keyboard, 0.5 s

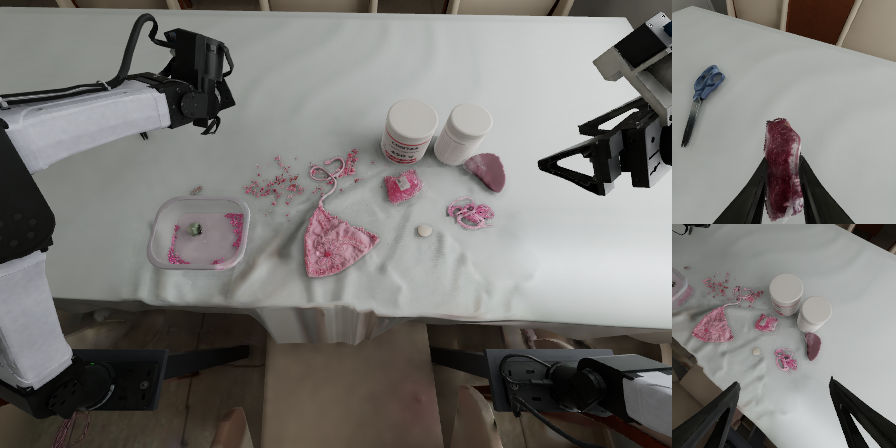R 300 294 225, -38 78 49, 80 1 60, 88. L -299 462 504, -34 58 74, 90 -2 43, 29. Camera 554, -1 93 37, 100 1 0

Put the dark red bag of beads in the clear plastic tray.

L> d5 r8 s58 k5 e6 l1 x29
